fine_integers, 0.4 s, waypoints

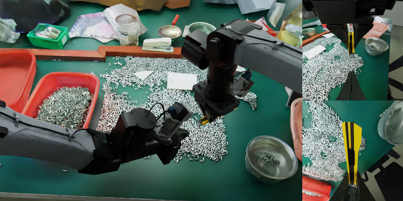R 299 -128 148, -1 0 -100, -83 -56 1, 18. L 254 -63 128, 51 -77 -38, -84 -55 0, 3. Camera -116 -3 687, 65 4 -76, 5 -100 -1
29865,-12823,14767,27651,-14756,-107,1761,25372,-6272,12775,19748,-10745,13241,274

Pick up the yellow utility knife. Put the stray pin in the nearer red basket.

29865,-12824,14783,27656,-14734,-116,0,31385,10466,14566,24589,-8426,10629,0
